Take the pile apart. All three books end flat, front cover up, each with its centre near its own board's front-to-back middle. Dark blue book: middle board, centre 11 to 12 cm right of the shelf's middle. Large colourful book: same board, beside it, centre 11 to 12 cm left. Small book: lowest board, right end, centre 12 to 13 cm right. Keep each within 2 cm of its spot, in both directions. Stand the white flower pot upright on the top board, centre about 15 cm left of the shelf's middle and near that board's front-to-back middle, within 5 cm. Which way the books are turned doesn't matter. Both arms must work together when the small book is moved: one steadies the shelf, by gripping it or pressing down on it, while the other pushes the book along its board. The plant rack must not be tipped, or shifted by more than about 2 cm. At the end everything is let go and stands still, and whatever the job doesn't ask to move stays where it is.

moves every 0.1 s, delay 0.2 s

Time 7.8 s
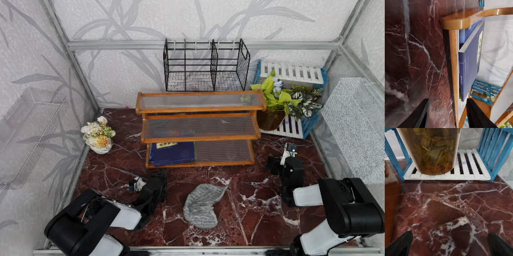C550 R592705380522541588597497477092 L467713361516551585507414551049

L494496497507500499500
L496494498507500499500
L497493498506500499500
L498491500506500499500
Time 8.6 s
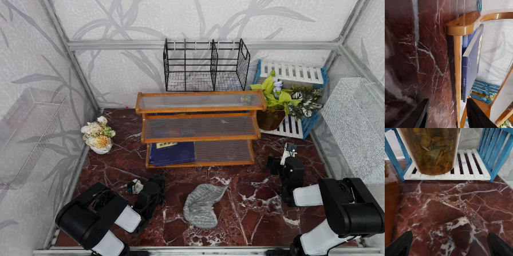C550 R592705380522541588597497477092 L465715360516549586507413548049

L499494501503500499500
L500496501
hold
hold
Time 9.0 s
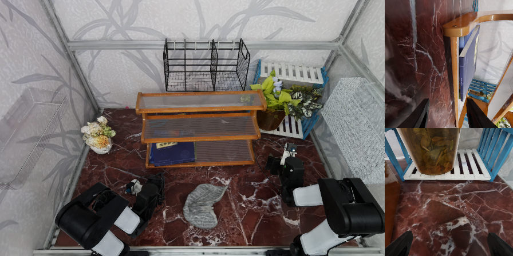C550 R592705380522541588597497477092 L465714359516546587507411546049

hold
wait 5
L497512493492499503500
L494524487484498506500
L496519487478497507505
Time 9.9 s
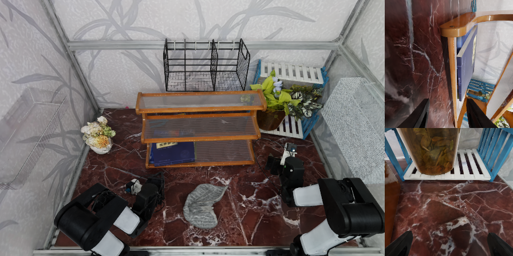C550 R592705380522541588597497477092 L465714359516546587507411546049

L499512491475495507505
L502505492474495506510
L501508488472495507507
L499514485468496508511
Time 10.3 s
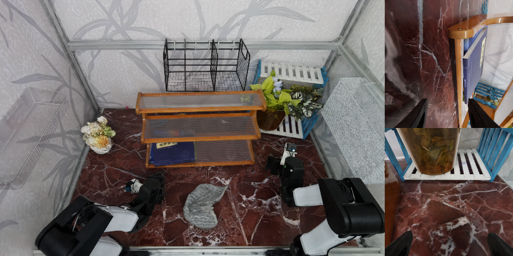C550 R592705380522541588597497477092 L466711360512558580507419558056

L501512485467497507507
L503507496468498505507
L504507504468500504500
L499512515470499504500
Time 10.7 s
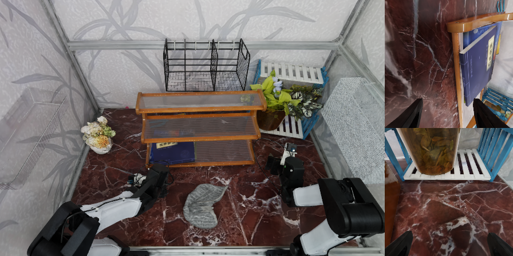C550 R592705380522541588597497477092 L468709361508576565509435575068

L498513520473500503500
L499513516479501503500
L500514518485502502500
L501515522490501501500
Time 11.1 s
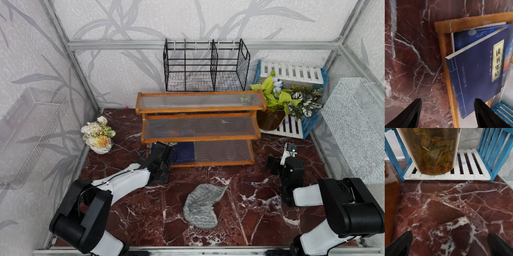C550 R592705380522541588597497477092 L468709371505587549508451587069

L500513517492501501500
L501513516497500500500
L502513515500500500500
L502518510
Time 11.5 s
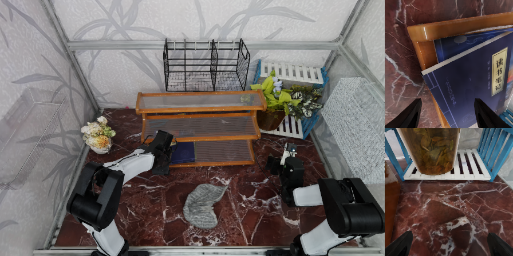C550 R592705380522541588597497477092 L468712378505591542508458591069

L501523505
L500517500499500500500
L499515495497500501500
L502512490499499501500
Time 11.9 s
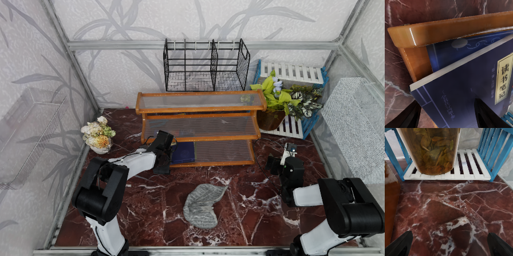C550 R592705380522541588597497477092 L468716381505590542507457590069

L504511485501498501500
L506511477501497501492
L508510471499497501492
L508511467497498501493
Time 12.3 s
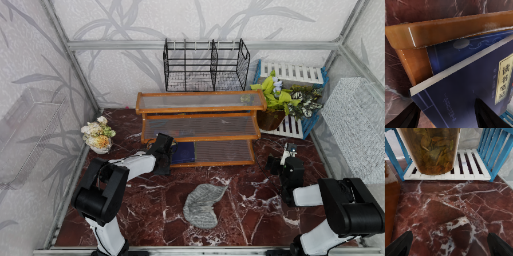C550 R592705380522541588597497477092 L469717380505588548506452588067

L507512466495497502500
L505512466494497502500
L505512464493497503500
L502501472496498503500
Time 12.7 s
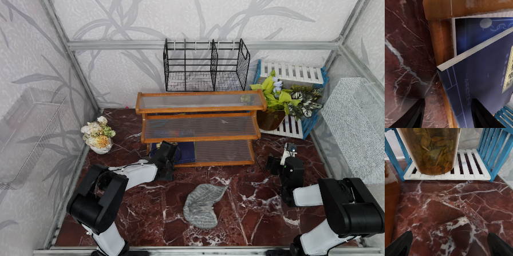C550 R592705380522541588597497477092 L472717374506587549505451587061

L501490479499499503500
L498481489508500501495
L496475497517500499495
L494480498522501498495
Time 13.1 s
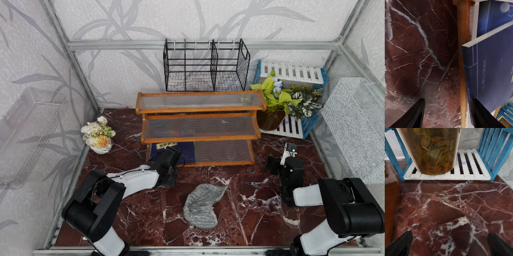C550 R592705380522541588597497477092 L475715368506587549506451587059

L494483501526503497500
L494485502528503497495
L495484502530504496500
L497481504530504495500
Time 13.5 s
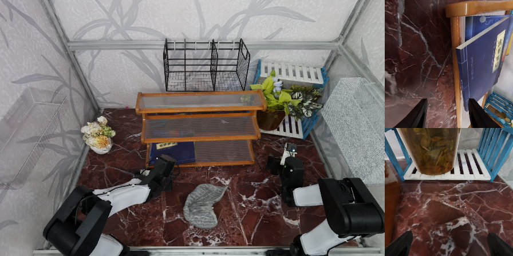C550 R592705380522541588597497477092 L471712364509577564506436576053

L498479505530504495500
L498481505525503495495
L497484504520501496495
L497490503514501498500
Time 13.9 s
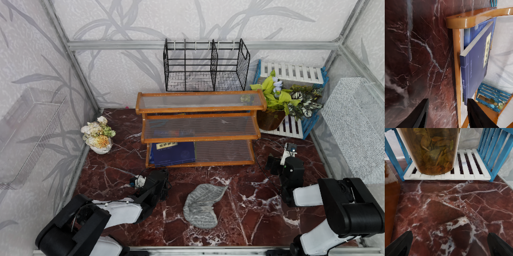C550 R592705380522541588597497477092 L468713361515558580507419558049

L498492503510500499500
L497495502508499499500
L497498501506499499500
L495502499505499500500
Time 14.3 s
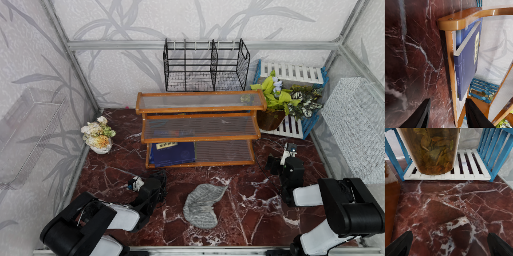C550 R592705380522541588597497477092 L467712361517551585507414550046

L495503499504499501500
L495502499504500501500
L496500500504500500500
L497498501503499500500
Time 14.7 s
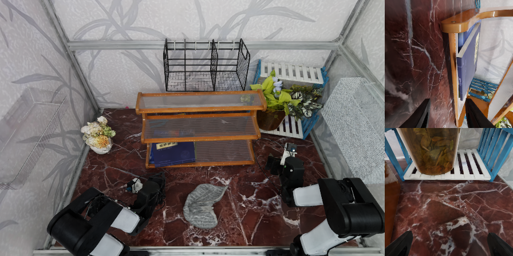C550 R592705380522541588597497477092 L466713359517548586507413548046

L500497501
L501498501
L501498501
hold
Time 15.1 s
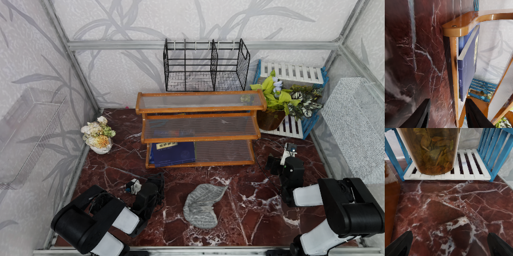C550 R592705380522541588597497477092 L465714359517547587507412547046

hold
hold
hold
hold
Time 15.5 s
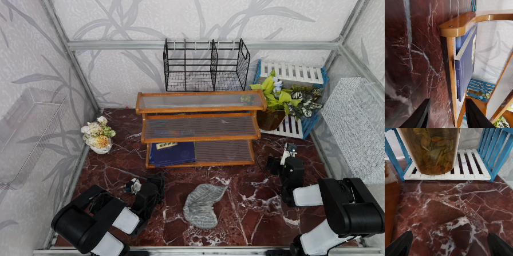C550 R592705380522541588597497477092 L465713360517546587507411545046

hold
hold
L497491512507497498488
L493481524515493496488
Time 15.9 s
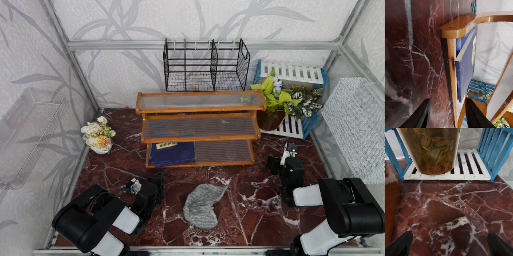C550 R592705380522541588597497477092 L464713360516546587507411545046

L492485527514493496488
L493485526512493496494
L497484523510495496500
L498488518508496498500
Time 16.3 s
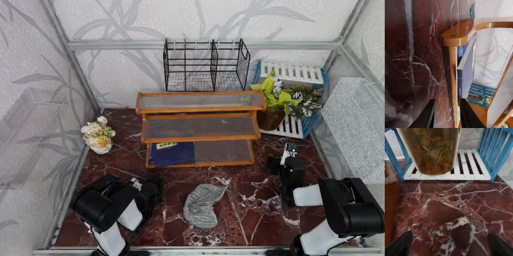C550 R592705380522541588597497477092 L463715363512542590505409542031

L498493515505497499500
L498496514503498499500
L498495514503498499500
L499496514
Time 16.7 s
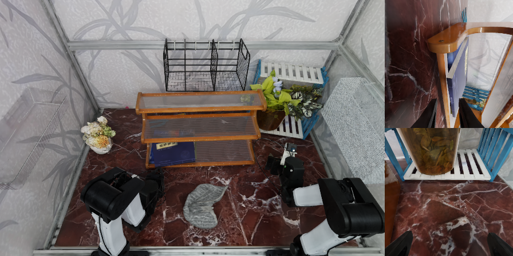C550 R592705380522541588597497477092 L463713368510537592503407537029

L500498511
L500498508
L500498505
L499497504
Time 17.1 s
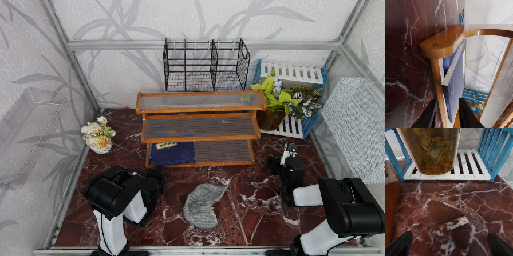C550 R592705380522541588597497477092 L462713371508535593502406535029

L499497504
L499497504
L500497504
L502498503
L502499501
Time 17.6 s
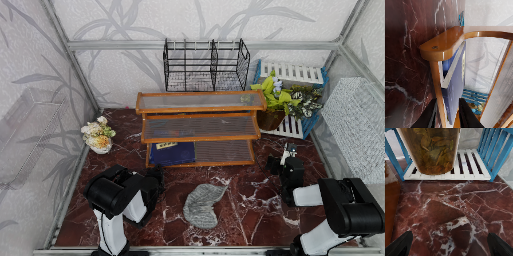C550 R592705380522541588597497477092 L462713371508535593502406535029

hold
hold
hold
hold
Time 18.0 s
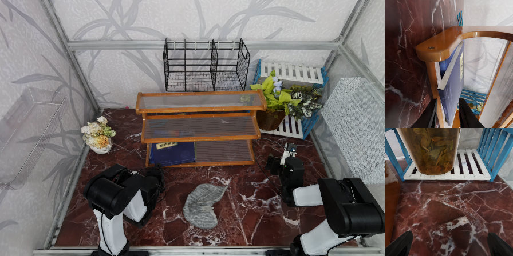C550 R592705380522541588597497477092 L462712372508534594502406534029

hold
L500500504
L501500508502500500500
L501502510
L500504510500501500500
L500501510
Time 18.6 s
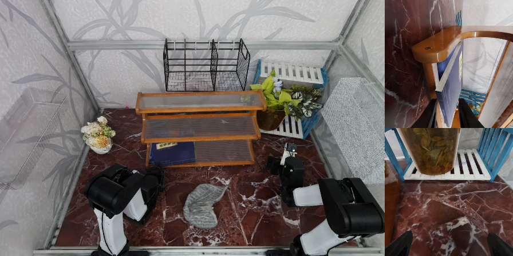C550 R592705380522541588597497477092 L462713373508534594502406534029

L500498511
L501500507500500500500
L501500505
L501501503499500501485
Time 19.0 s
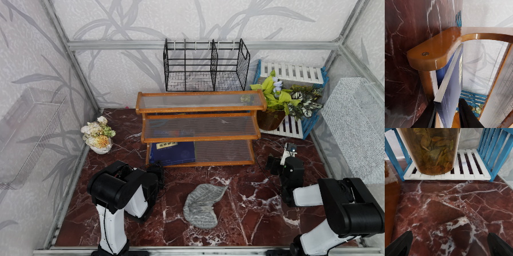C550 R592705380522541588597497477092 L462712376508533594501406533029

L500502501499500501485
L500503500499500501492
hold
hold
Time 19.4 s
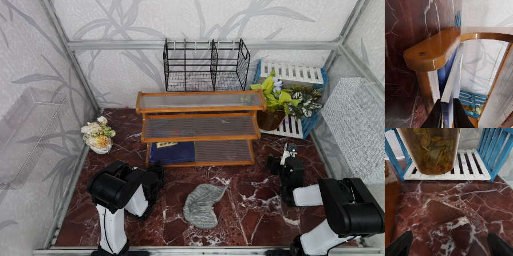C550 R592705380522541588597497477092 L462712377508533594501406533015

hold
L500500500500500500484
L500500500500500500484
L500502500499500500489
L499505498498500501490
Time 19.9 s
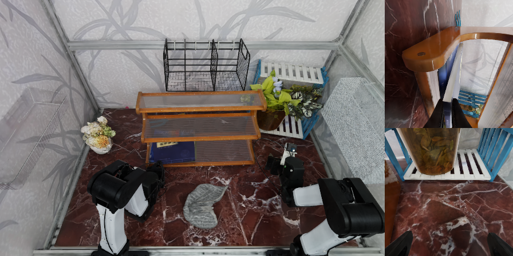C550 R592705380522541588597497477092 L462712377508532594501405532011

L499505498497500501490
L499506498
L499506498
L496503491501494500490
L493500484504489499490
L496505478501488500490
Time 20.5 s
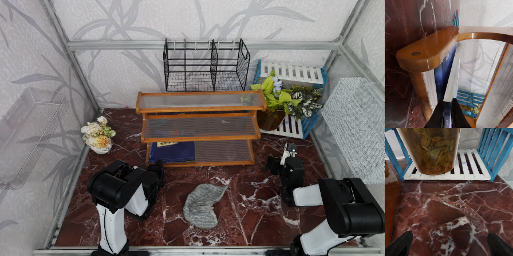C550 R592705380522541588597497477092 L462711378508531595500405531010

L497509478499490501490
L497512481496492502490
L496514482495494503490
L495514485495495503490
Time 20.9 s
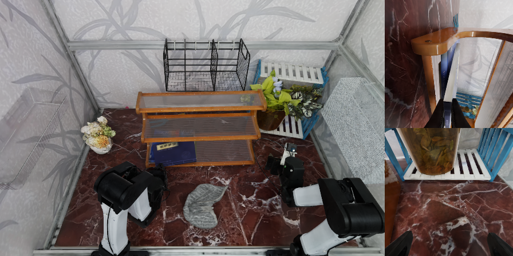C550 R592705380522541588597497477092 L464711372502529596497404529010

L497515487492500504516
L499516489489503504516
L502515490489505504514
L505499497494507499515
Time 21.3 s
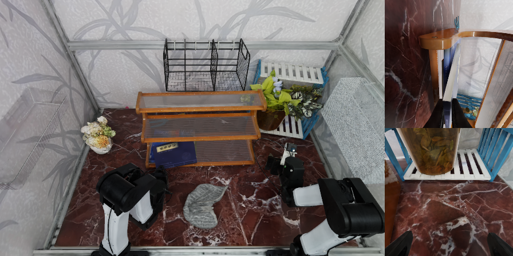C550 R592705380522541588597497477092 L464716369500536593501407536024

L505493501497508497515
L502492503497508497513
L502492503498508497506
L503494502499507498500
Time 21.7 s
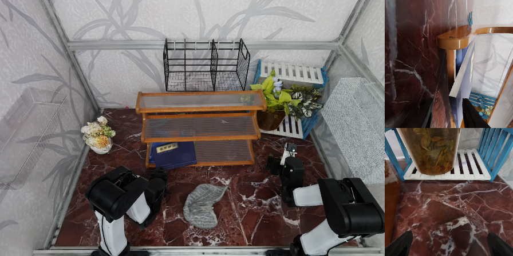C550 R592705380522541588597497477092 L464716369504542591503409541040

L504494501500505498500
L505493501502503498500
L505490502503502498500
L503488503504501497500
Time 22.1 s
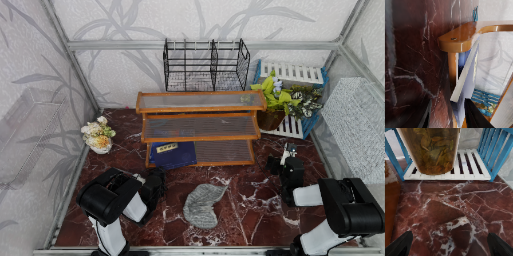C550 R592705380522541588597497477092 L464717369509546588505411546044

L503488503505501497500
L502489503505500498500
L501492503504500498500
L501494502503499499500
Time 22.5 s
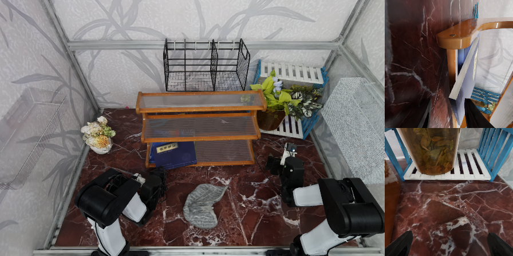C550 R592705380522541588597497477092 L465716369511546588505411545044

L500496501
L499498500
hold
hold
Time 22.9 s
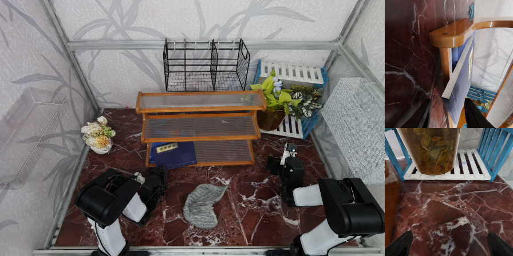C550 R592705380522541588597497477092 L465715369511543590504410543044

hold
hold
hold
hold
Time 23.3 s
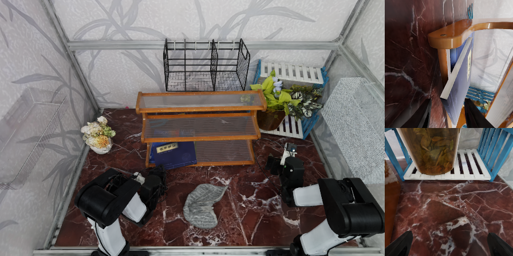C550 R592705380522541588597497477092 L465714369511543590504410542044

hold
hold
L504502504498507500500
L508504509497513500500
L506502516498514500500
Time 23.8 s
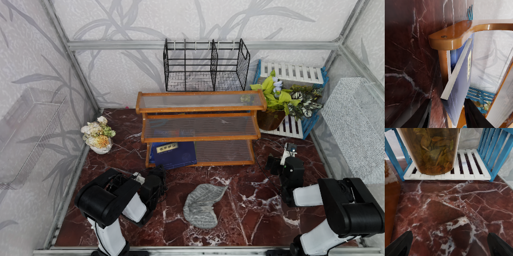C550 R592705380522541588597497477092 L464715369510543590504410543044

L505499521499514500500
L505495515503510499491
L504495507505506499491
L505494500506504499485
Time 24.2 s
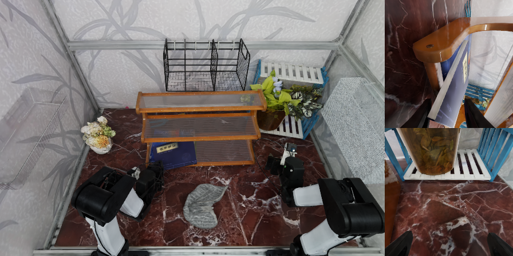C550 R592705380522541588597497477092 L463713374517542589506409541042

L504491499507503498490
L504487498508503498484
L503484497509503498489
L503485496507503499487
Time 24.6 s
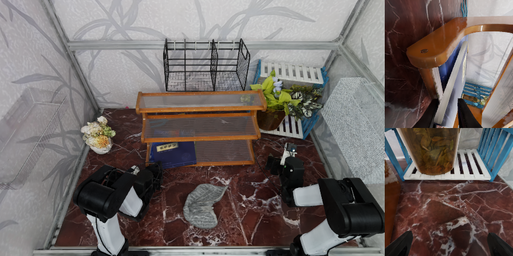C550 R592705380522541588597497477092 L462712375518539590506408538024

L503486495504502500492
L502488495500502501486
L501496491494501503489
L500507480487501506492
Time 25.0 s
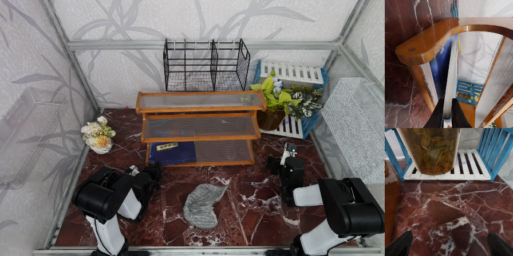C550 R592705380522541588597497477092 L462705374519529594503404529008

L499507472484499507492
L504501464485499506492
L509497461487498506492
L514494459489498505492
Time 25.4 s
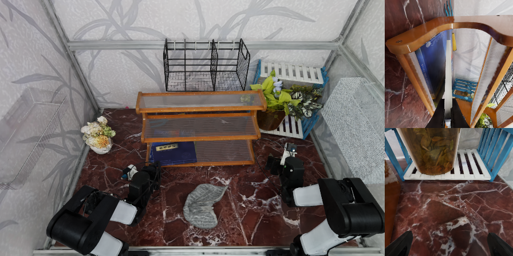C550 R592705380522541588597497477092 L463700368519535592507406535008

L514490459491496505492
L516480461495496504492
L520466464499495502492
L524450472507496496492
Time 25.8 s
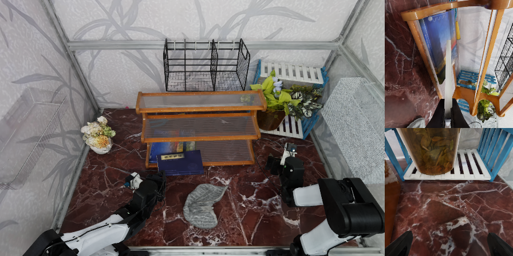C550 R592705380522541588597497477092 L470696355521541589512409540008

L526440477514497491492
L522433486519496487492
L522425491522495485492
L524433505522492483492
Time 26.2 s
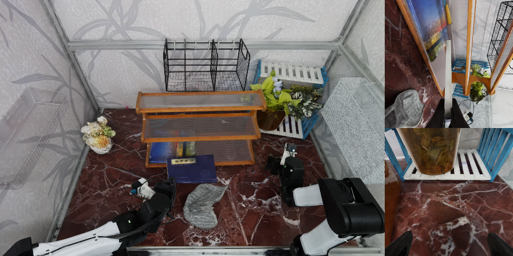C550 R592705380522541588597497477092 L481684343527535590513406533008

L528444516521491482492
L530464526516489486492
L532475529512488489492
L528471526510490487492
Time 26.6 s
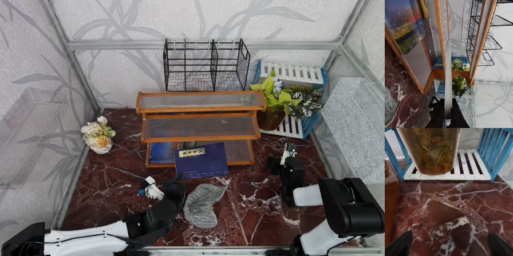C550 R592705380522541588597497477092 L490674343526518595507402517008

L527467528510489486492
L527473529508489488492
L529483531506489492492
L531489531505490494492
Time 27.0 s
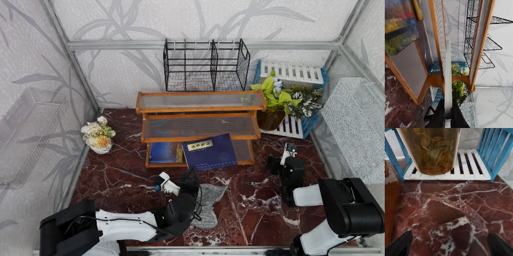C550 R592705380522541588597497477092 L501674352516512598504401511008

L531492532505490495492
L529492530505491495492
L528493532505491496492
L527494533505491496492
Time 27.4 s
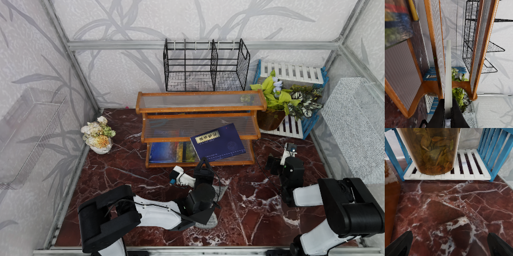C550 R592705380522541588597497477092 L510675360507510599504401509008

L522494530504493496492
L518496530504494496492
L514497529503495496492
L514497530503495496492
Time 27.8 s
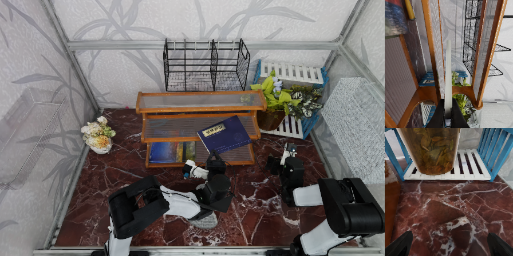C550 R592705380522541588597497477092 L518677369499507600503400507008

L510497522503497497492
L509497518502498497492
L508496516502498497492
L509495517503498496492
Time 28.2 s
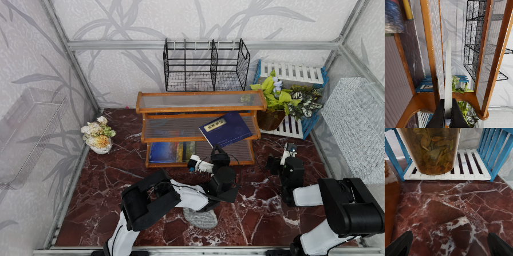C550 R592705380522541588597497477092 L521679376494506600503400506008

L507497516502498497492
L506498515502498498492
L506497514502498498492
L507496514502499497492
